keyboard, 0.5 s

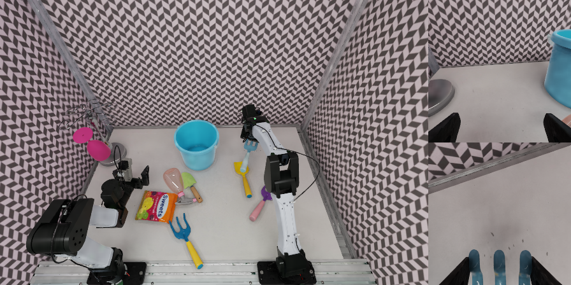R 189 776 687, 20 85 49, 93 -2 -36, 64. L -351 745 485, 11 14 98, 99 1 -11, 93. Camera 881, -1 77 64, 100 1 0

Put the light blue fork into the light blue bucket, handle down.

R> r1 w1 x11
